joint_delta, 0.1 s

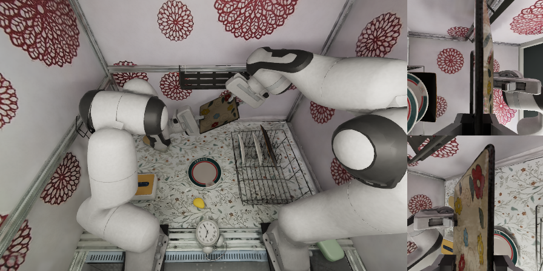R joints 9 -7 3 -126 45 119 34, 499 -106 384, 1 63 -78, 0 -78 -63, 32. L joints -21 27 17 -127 -106 71 105, 501 47 274, -1 -96 29, 0 29 96, 5. Camera -136 47 897, 64 0 -76, -2 -100 -1

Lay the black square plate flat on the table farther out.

R484477489512454459523501 L505511505503506490506495
